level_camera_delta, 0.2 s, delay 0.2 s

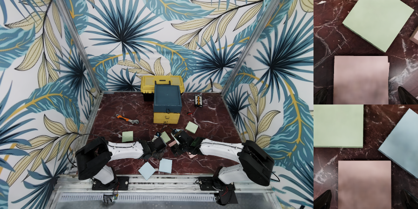R 161 850 344, -23 90 37, 84 -1 55, 94. L 5 850 321, 18 89 42, 92 0 -40, 94. Camera 877, 2 77 64, 100 -2 0

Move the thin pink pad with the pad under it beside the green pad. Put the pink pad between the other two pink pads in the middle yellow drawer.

R498511500501501502500 L499511501501501499500
